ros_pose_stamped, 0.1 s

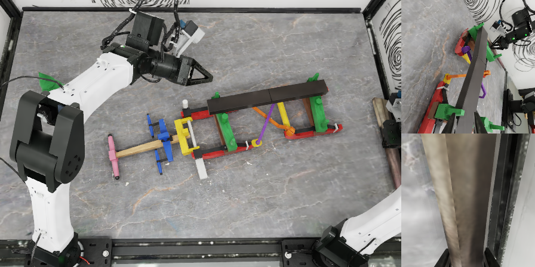R 279 -531 24, -3 -9 -100, -2 -100 9, 32. L 414 -26 148, -3 -91 -42, -57 -33 75, 17. Camera -7 5 853, 36 -2 -93, -1 -100 2
right_pose: {position: {x: 0.2786, y: -0.5312, z: 0.0242}, orientation: {x: 0.999, y: -0.010, z: -0.013, w: 0.043}}
right_gripper: {position: 0.0319}
left_pose: {position: {x: 0.4142, y: -0.0258, z: 0.1484}, orientation: {x: 0.803, y: -0.260, z: 0.151, w: 0.515}}
left_gripper: {position: 0.0173}

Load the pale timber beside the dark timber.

right_pose: {position: {x: 0.2786, y: -0.5270, z: 0.0488}, orientation: {x: 0.998, y: -0.016, z: -0.001, w: 0.055}}
right_gripper: {position: 0.0173}
